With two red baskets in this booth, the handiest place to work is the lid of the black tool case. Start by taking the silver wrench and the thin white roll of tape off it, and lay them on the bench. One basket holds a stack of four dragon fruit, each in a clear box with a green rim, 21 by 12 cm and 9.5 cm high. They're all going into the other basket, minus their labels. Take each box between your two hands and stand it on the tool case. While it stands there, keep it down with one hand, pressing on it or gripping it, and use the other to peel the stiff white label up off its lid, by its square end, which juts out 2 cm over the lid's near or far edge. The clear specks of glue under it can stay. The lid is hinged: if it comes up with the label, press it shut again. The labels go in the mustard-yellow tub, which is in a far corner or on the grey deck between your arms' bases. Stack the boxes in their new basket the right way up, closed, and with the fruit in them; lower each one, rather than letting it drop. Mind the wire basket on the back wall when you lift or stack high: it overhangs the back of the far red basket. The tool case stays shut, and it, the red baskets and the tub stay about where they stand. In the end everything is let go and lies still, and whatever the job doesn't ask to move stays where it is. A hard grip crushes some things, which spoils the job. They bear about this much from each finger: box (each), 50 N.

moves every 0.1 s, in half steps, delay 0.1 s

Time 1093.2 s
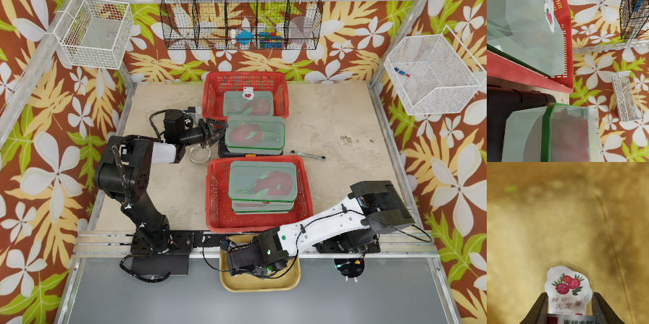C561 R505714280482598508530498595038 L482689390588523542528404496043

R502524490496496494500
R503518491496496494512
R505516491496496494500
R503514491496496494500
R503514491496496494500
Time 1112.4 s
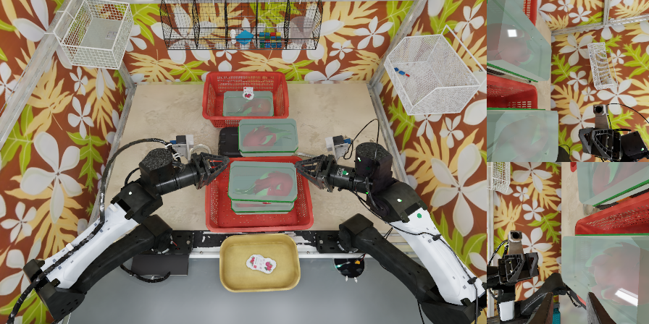C561 R535656334418537543540591498029 L487658339585524546528404497029

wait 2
R507510522500500500505 L499514519501500503505
R514522543503498499505 L496526539502500507505
R519536563503496497510 L497538561503500510511
R512540566505488498508 L500546564505504510508
R504528557508482501500 L501540554505508508505
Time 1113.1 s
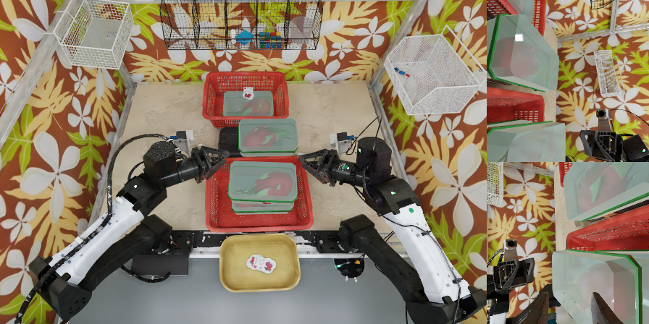C561 R541663344422541547543590493040 L486663348582529549533406501041

R504520557512482502508 L502538552508510507508
R507516560516482502508 L501540554510510508508
R507516560516484502500 L500534551510510508505
R510520566516486502507 L501534556510510508509
R512520566516486502507 L499530559512508509508
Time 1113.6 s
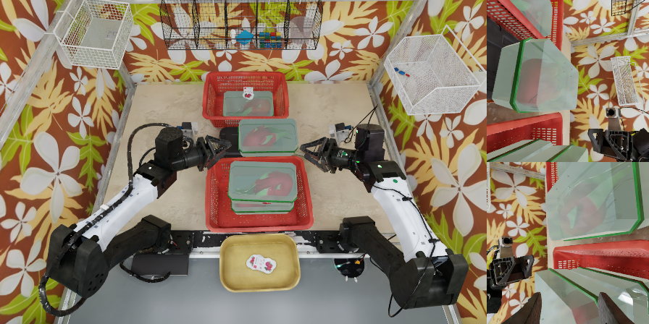C561 R545671357421543544545589494051 L485674361581536547539408502052

R512518564516486502500 L501522560512508507500
R515516569519488501508 L500518562515508506509
R513510573521488501508 L499518566515508506509
R513502575522488499505 L498520563514506507505
R511500574522490499508 L503522556512506507507
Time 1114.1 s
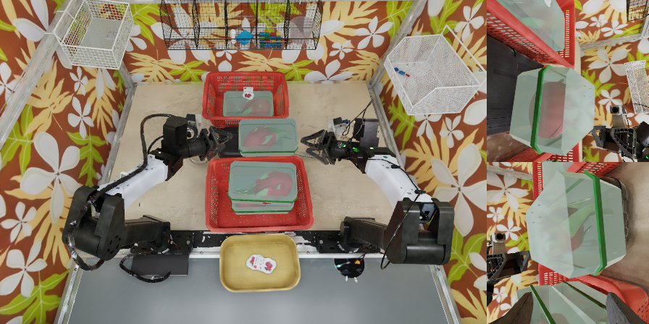C561 R549681370420544541547588496063 L484681374579539546545410500064

R507498567521490501507 L506520547511506506507
R504500557516490502500 L506518541509506505500
R503500550514492503500 L504516536509504505500
R500494540512492502500 L501512526508504503500
R493494530512494502500 L506512517506504502500
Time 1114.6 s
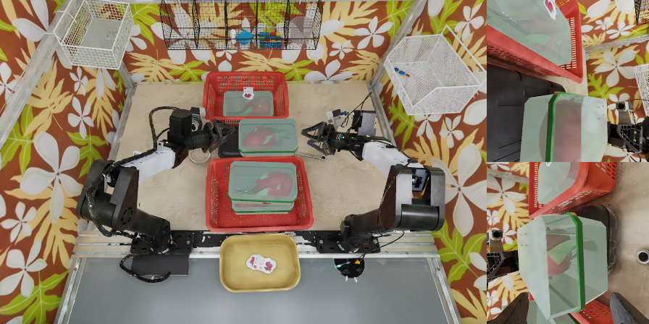C561 R551685380420543542548588502069 L486685383579541546548412496070

R485496522509494503500 L509512510
R483498517508494503500 L512512507
R482502515505496504500 L513512505
R478506513 L516512504
R477510511 L518512504
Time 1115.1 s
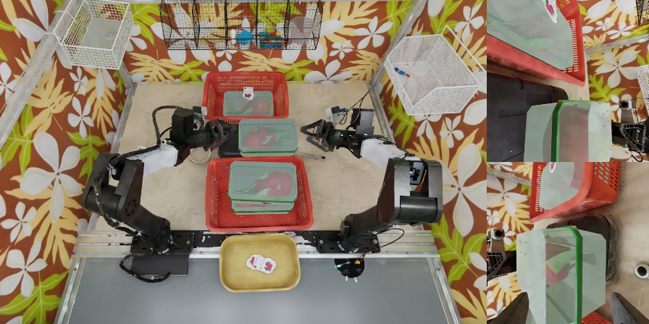C561 R550685383419541543548587508069 L487687384579540546548412494070

R482514508 L513512505
R487514506 L509508505
R492510505 L503506503
R492508504 L503506503
R491510501 L502506501
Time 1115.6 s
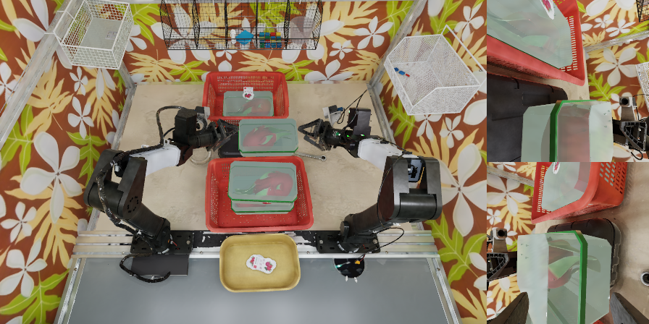C561 R549685384419540543548587509069 L488688385580540546548412493070

R491510501 L502506501
R494510500 L502508501
R497506501 L500506500
L500506500
hold
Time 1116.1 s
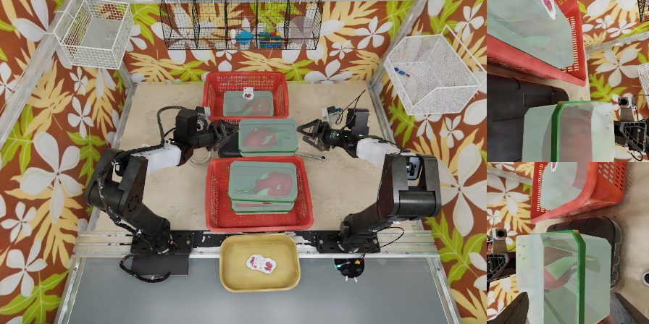C561 R548687384419540542547588507069 L489688385579540546548413493070

hold
hold
R482502497 L517502495501500503500
R470504495502498501500 L530502494
R463504495 L537502492
R477500500 L523500500
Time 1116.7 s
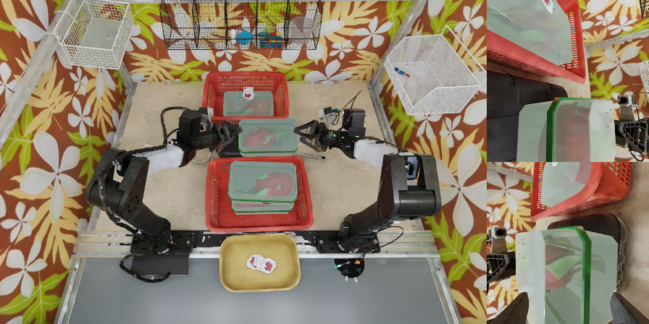C561 R543688382417540540546588507069 L493689383579541545549413493070

R483496506 L516498508
R486498508 L514496509503494499500
R485500505 L514496507
R488502504 L512498507
R489502502 L510498508
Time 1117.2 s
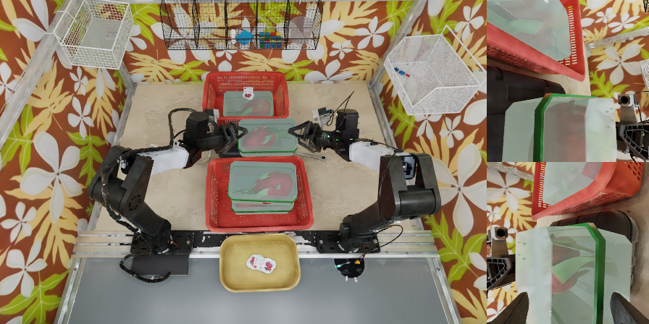C561 R540688383418540542547588508069 L496690384579541546549413494070

R489502500 L509498505
R490500498 L510496502
R491498497501498503495 L509494499503502499495
R491498497501496503495 L509494499503504499495
R491496497503496503490 L510494497501504498490
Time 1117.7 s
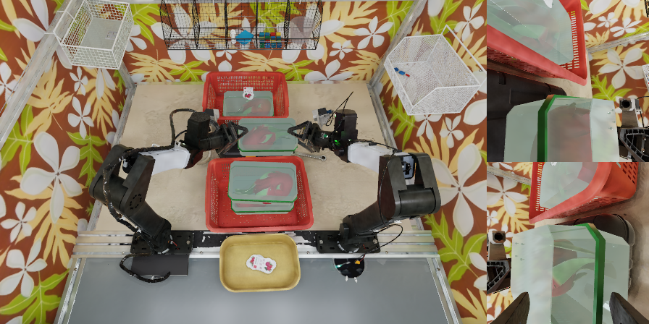C561 R540689384420541544548588506065 L496690385577542549550414495066

R489494496503494503490 L510492497501506498490
R489492494503494503490 L510492495501506498490
R487494489500492504490 L512494492501508498490
R487498484499492504490 L513496488499508497490
R487498484499492504495 L513496488500508496495
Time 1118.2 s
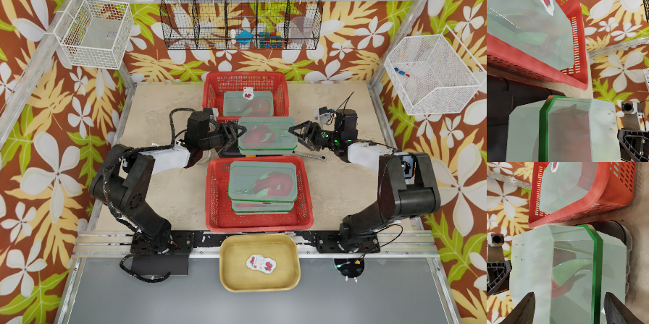C561 R541688386421540547549587508056 L495690386575542551551414495058

R485500482496490505490 L514498484497510497490
R485500482496490505495 L514500484497510497495
R485500482496490505495 L515500482497510497495
R490498481494490504495 L511496483497510497495
R494494481494490504505 L504494482497510497505
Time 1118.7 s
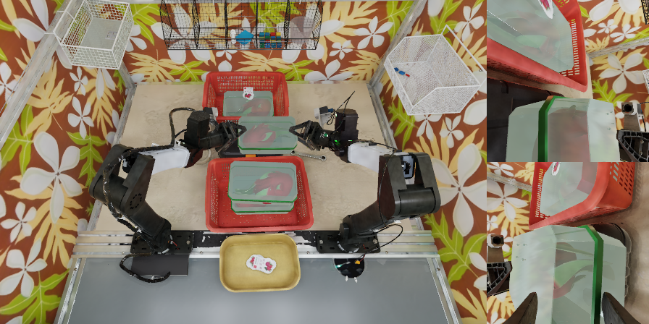C561 R541688386421540547549587508055 L495689387575541551551414495057

R494494481494490504500 L504494482497510497500
R494494481496490505500 L504494482497510497500
R494496481494490504500 L504494482499510497500
R494496481494490504500 L504494482499510497500
R494496481494490504500 L506494483499510497500
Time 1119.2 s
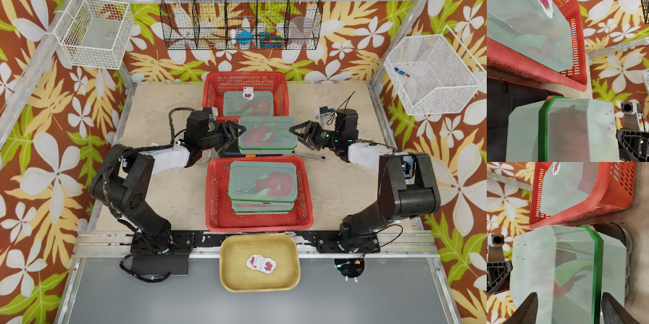C561 R541688386421540547548587508054 L495689386576541550551414494056

R494496481494490504500 L506496483499508497500
R495496483495492502500 L507496488499506497500
R494496487497494503500 L506496489501506498505
R493496489497496503500 L507496492
R495496492 L507496494
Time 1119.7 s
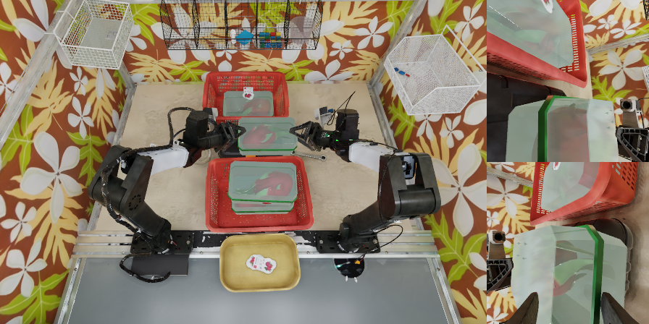C561 R541688384420540544548588508053 L495689385577542549550414495055

R495496492 L507496494
R495496492 L507496494
R495496492 L507496494
R495496492 L507496494
R495496492 L507496494
R495496492 L507496494
R495496492 L507496494
R495496492 L507496494
R495496492 L507496494
R495480492497496501500 L507480494
R493466491496494500500 L506464496500502496500
R493452495496496500505 L506446496
R493438502 L507430505500502496505
R493408508508498503505 L508402512
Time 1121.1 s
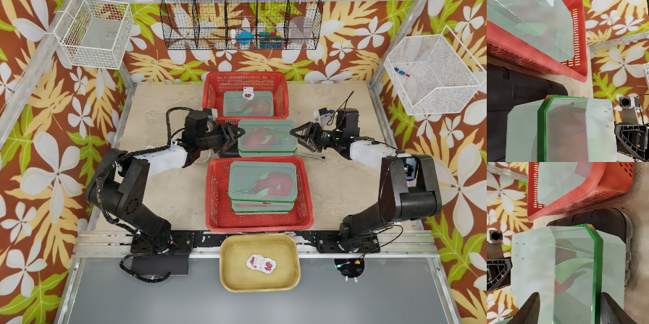C561 R541687382419544540548588501051 L494688382577545545551414498052

R493384512512498502500 L509376516507500494500
R491364512514498503500 L506356517509500493505
R491356507514498503500 L508348514509500493500
R492360499510500502500 L506352507507500492500
R492366493506500502500 L506358500505502493505
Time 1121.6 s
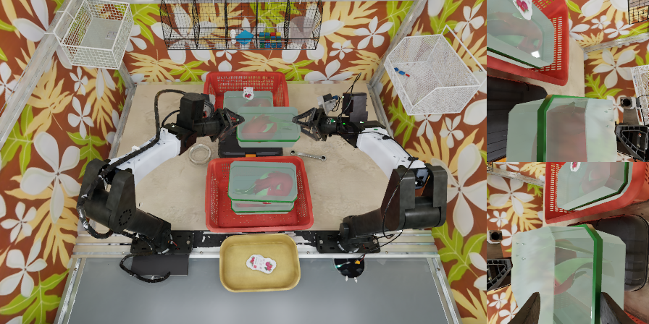C561 R541667384419543540548588502050 L494668384577546545552414499050

R490376475 L504370482505502493500
R487384459 L502378467505502493500
R485406437504502501500 L499398444504502495505
R485420424 L499412434504502495500
R489442445504504500500 L503434452504500495500
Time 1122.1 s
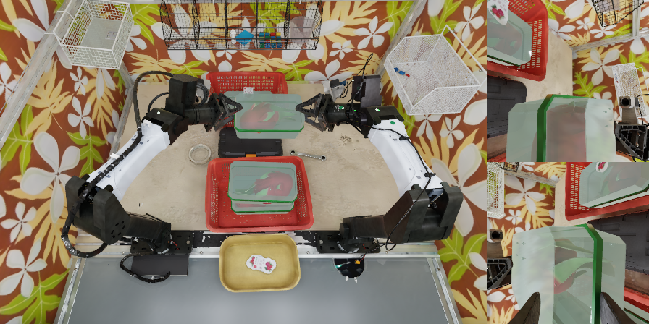C561 R540650375419544540548588500050 L493651376578546543551414500048

R489454443506504500500 L501448451506500496500
R488464440506506500500 L500458447508498496500
R490470453509506499500 L503462463510498495500
R490478447509506499500 L502470454510498495500
R490488445509506499500 L503480452508496496500
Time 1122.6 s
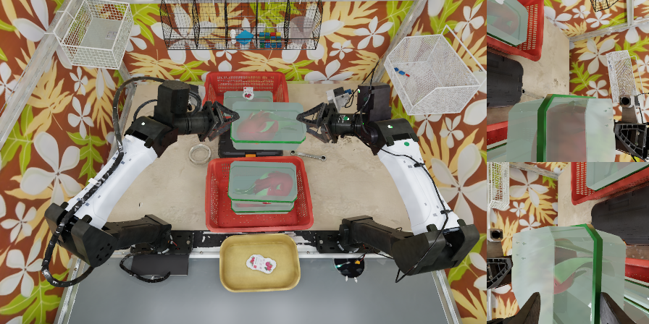C561 R538644362420544541548588500050 L491645363579546541551414499047

R491494460506506500500 L504488467508496496500
R491490460508506501500 L504482465510496497500
R492488463511506500500 L505482470510496495500
R491490460511508500500 L504484465510496495500
R492488459511508500500 L506482466510496495500
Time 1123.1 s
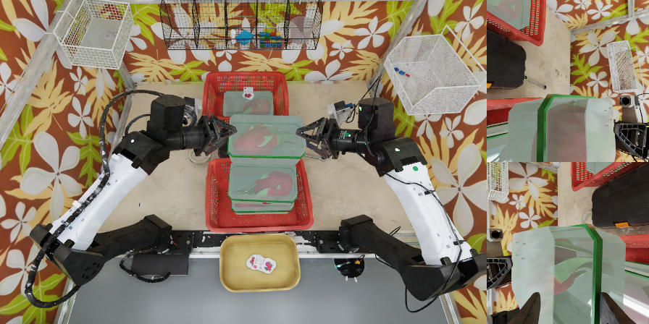C561 R537645348420545540548588497050 L489646350579547539551414501047

R492488469511508500500 L507482475512496496500
R494486476513508500500 L508484484510496495500
R492488486512506502500 L508486490510494495500
R493488489512508502500 L508486495510494495500
R494488493514508503500 L510488497510494495500
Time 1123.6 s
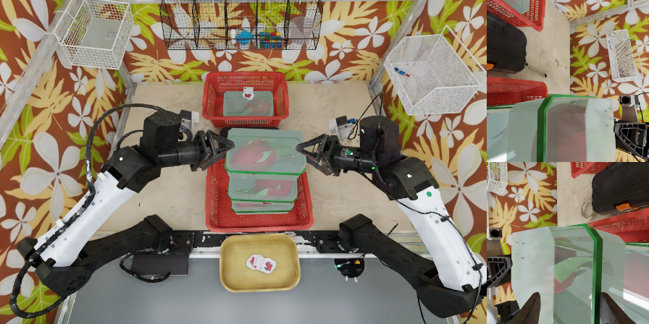C561 R536645337421546540549587496050 L489646340580547538551414500047

R494490498514508503500 L508488501510494495500
R496498500514508503500 L509496503511494493500
R494506504513508505500 L511502506514494492500
R496516511515508506500 L512516515514494492500
R496518522517508506500 L514516526516492491500
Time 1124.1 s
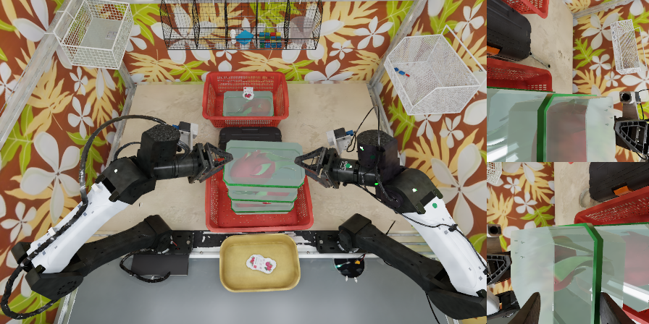C561 R535650330420547537549587495050 L488651333580549534552414500047

R496502535521510508500 L515502535516490491500
R497492537521510508500 L513494539519490490500
R496486539523510508500 L511490538519490490500
R495488537521510508500 L511494538517490489500
R494488538519510507500 L511492538514488490500
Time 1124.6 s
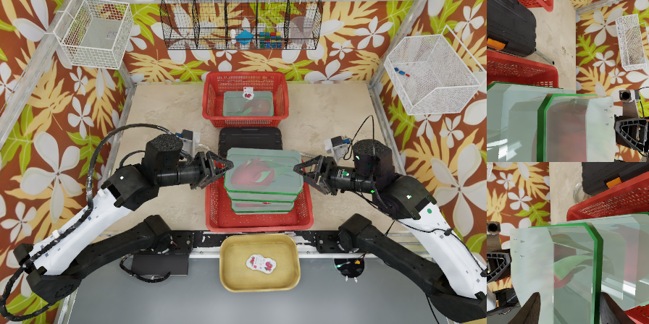C561 R535655329420547537549587496050 L488656332581547534551414498047

R496492539517510506500 L510496538512488492500
R497496537515510506500 L510500538511488493500
R497500537515510506500 L510504536508488495500
R498504535513510505500 L510508536508488495500
R497508537511512504500 L510512536506488496500
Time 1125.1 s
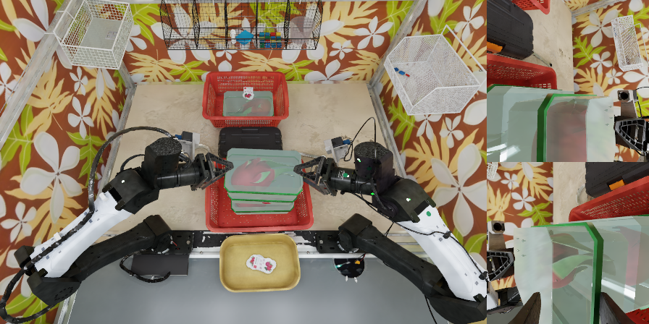C561 R535655329419544538547588499049 L488657332582545536549413496047

R496506539510512502505 L510510536505488498500
R496506539510512502500 L510508536505490498500
R496506539508512501500 L509508533504490500500
R496506539508512501500 L509508533504490500500
R496506539508512501500 L509508533504490500500
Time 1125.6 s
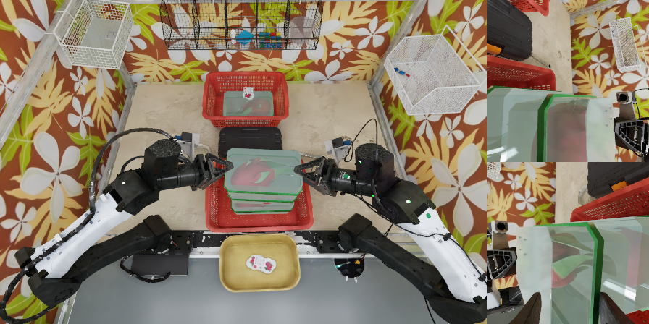C561 R535655329418543538547589500049 L488658333582543537548412496047

R496506539508512501500 L509508533504490500500
R496506539508512501500 L509508533504490500500
R496506539508512501500 L509508533504490500500
R496506539508512501500 L509508533504490500500
R496506539508512501500 L509508533504490500500
R496506539508512501500 L509508533504490500500
R496506539508512501500 L509508533504490500500
R496506539508512501500 L509508533504490500500
R496494539508512501500 L509492533504490500500
R496482539508512501500 L509478533504490500500
R496470539508512501500 L511464534504490500500
R498458540508512501500 L511452534504490500500
R499452542513510500500 L512446536507490498500
R501450543515510501500 L514444537510492495500
R499458542516508502500 L514452537512492496500
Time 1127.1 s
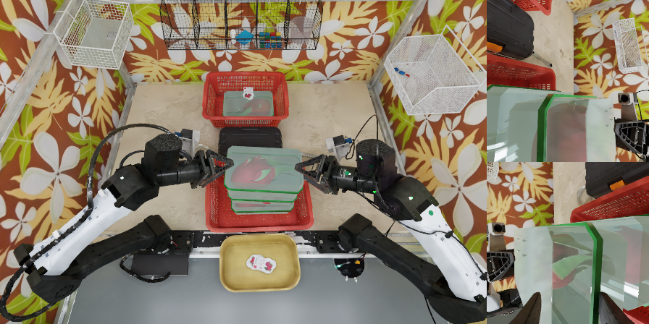C561 R536652330419545538547588495049 L488654333581547535550413500047

R498466540516508502500 L512460536513492494500
R497470537518506503500 L511466534513492494500
R497472537518506503500 L509468533515492495500
R495470537518506503500 L509466533515494495500
R495470537518506503500 L509466533515494495500
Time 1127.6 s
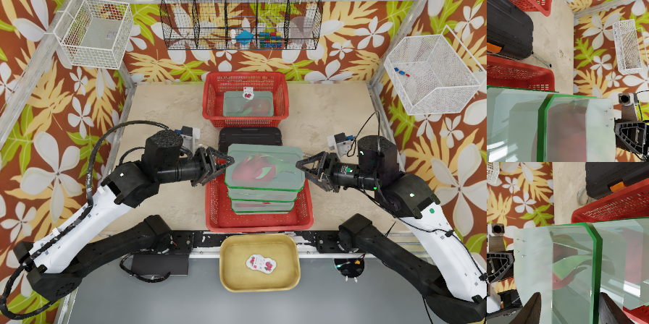C561 R536652330419546537547588495049 L489653334581547535550414501047

R496470535520508503500 L510466531515494495500
R498470535520508503500 L510466531515494495500
R498470535520508503500 L512464532515494493500
R498468535520508503500 L512466532515494493500
R498470535520508503500 L512466532515494493500
R498468535520508503500 L512466532515494493500
R498470535520508503500 L512466532515494493500
R498468535520508503500 L512466532515494495500
R498470535520508503500 L512466532515494495500
R500500500500500500500 L500500500500500500500
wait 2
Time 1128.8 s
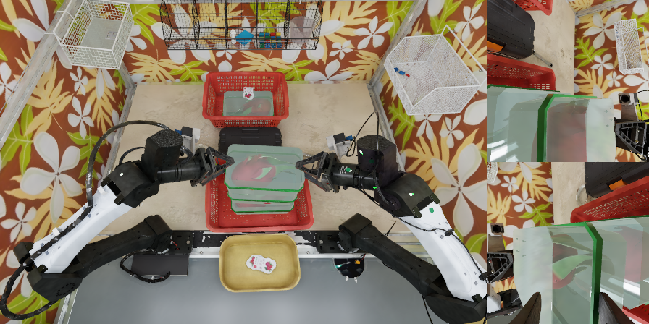C561 R536653329419548534548587492049 L488654333581549533551414502047

R501492513508504501500 L504496512
R502488522513508500500 L504492518507494498500
R502486524513508500500 L503490520509494499500
R502486522513508500500 L504488518510494497500
R503482527515508501500 L502486522510494497500
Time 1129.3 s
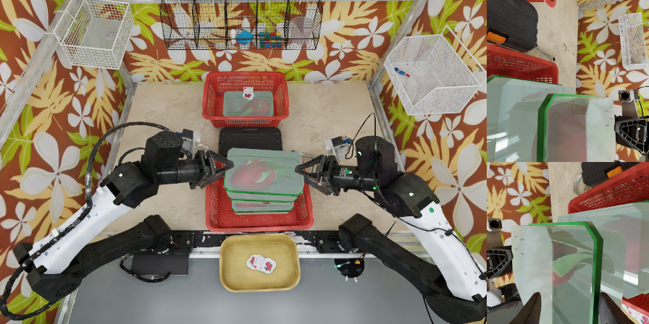C561 R535654328418548532548587491049 L488655332581549532551414503047

R502480529515508501500 L504484525510494497500
R502478530515508501500 L505484527510494495500
R500476534515508501500 L503484531512494496500
R499476532515508501500 L504484529510494495500
R499478532515508501500 L504488529510494495500
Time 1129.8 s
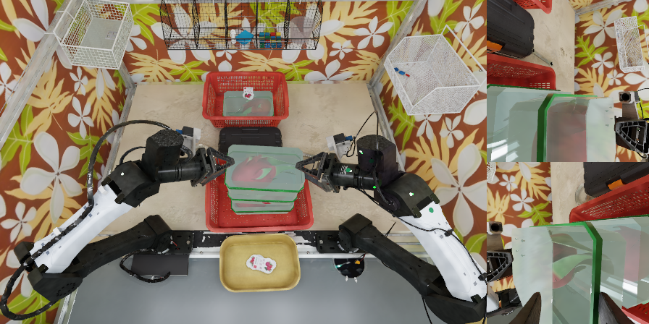C561 R536652331420547537549587495049 L489654334581547535551414500047

R499480532513506500500 L504490529510494495500
R499482532512506502500 L504492529510494495500
R497484531512504502500 L504496529510494495500
R497486526512504502500 L503496527510496495500
R494486521509502503500 L501496522508496496500
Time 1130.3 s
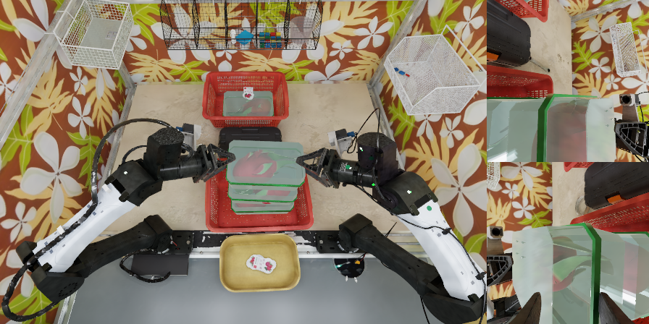C561 R537652334422546542550587498049 L489654338581545538549413497047

R494486517507502505500 L501496515505496498500
R493488512504502506500 L500496511
R493488512502500505500 L500496511
R493488512 L499496508
R494488511 L499496508
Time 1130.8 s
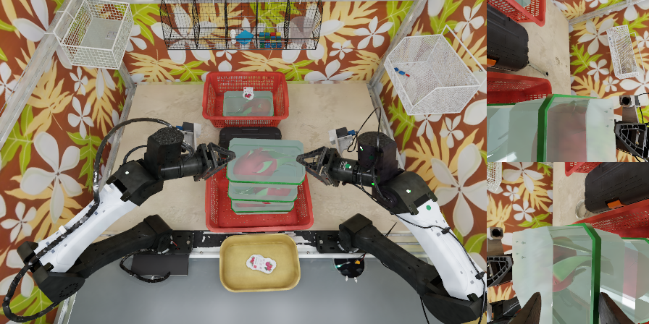C561 R537651335422545543550587499049 L490654339581544539549413496047

R492488510 L499498508
R493490508 L499496508
R493490508 L500498506
R493490506 L500498506
R493490506 L500498506
R493490506 L500498506
R493490506 L500498506
R493490506 L500498504
R493490506 L500498504
R493490506 L500498504
R494490504 L500498504
R494490504 L500498504
R492494499 L500502500499500497500
R491498495498500506500 L498506495496500499500
R490506492496500505500 L496514492
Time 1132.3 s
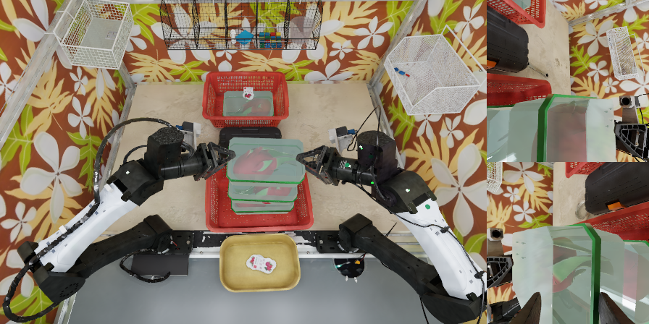C561 R537652336422545544550586499049 L489654339581543540549413496047

R491510490496500505500 L498518489494500498500
R491514490496500505500 L500522489494500498500
R494512493496500505500 L501520492
R495504496498500506500 L504512495
R495504496500500506500 L504510495498502499500
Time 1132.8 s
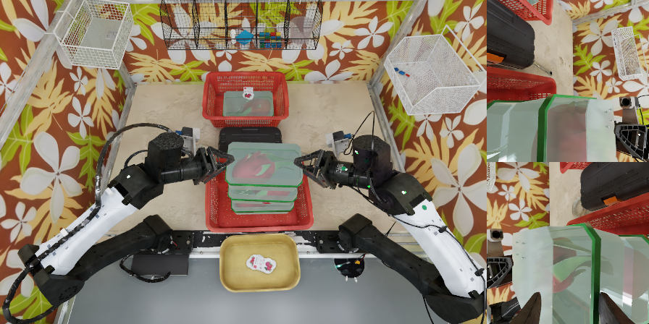C561 R536655335423547543550586497049 L488658338581544540548412498047

R496508494498500506500 L503514492
R496508492496498505500 L503514491
R495512490494498504500 L504518489494502500500
R494516487492498504500 L504520489493502502500
R494516487492498504500 L504518489493502502500
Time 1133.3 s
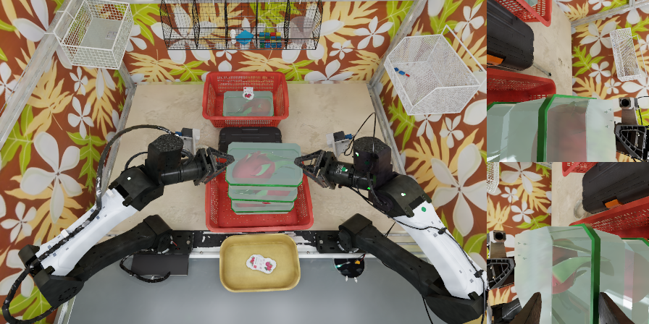C561 R536655335422544545549587499048 L488658338581543541548412498047

R496516488491498501500 L504518489493504502500
R494516487491496501500 L504518489493504502500
R494516487491496501500 L504518489493504502500
R494516487491496501500 L504518489493504502500
R496516488491496501500 L504518489493504502500
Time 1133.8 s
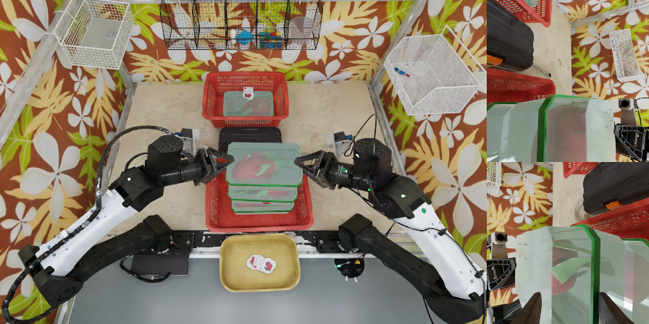C561 R536655335422544545548587499048 L488658338581542541547412498047

R496516488491496501500 L504518489493504502500
R494516487491496501500 L504518489493504502500
R494516487491496501500 L504518489492504504500
R496516488491496501500 L504518489492504504500
R496516488491496501500 L504518489492504504500
R494516487491496501500 L504518489490504503500
R494516487491496501500 L504518489490504503500
R495518485491496501500 L505520487492504504500
R494518481489496500500 L504520482490504503500
R498520478489494500514 L501522481490504503515
R500520477489494500514 L498522478490506503515
R512520479489496500524 L486524480490504505525
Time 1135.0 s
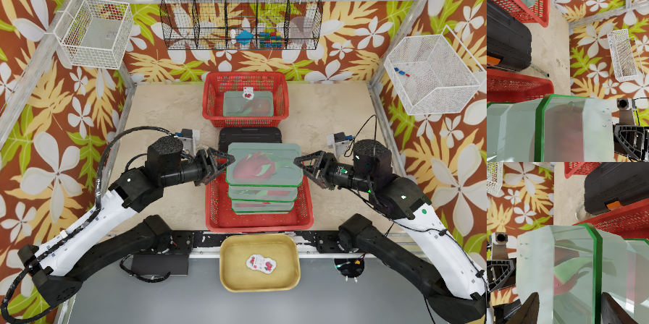C561 R535655334421542545547588500061 L489656337582540541545411495061

R525522479488498498515 L474530484486502508516
R542516486489500496508 L454528492488498510509
R557512489488502493500 L435528502486494514500
R563502504489498490500 L427522520487492517500
R558490515489494490500 L429516531487496519500
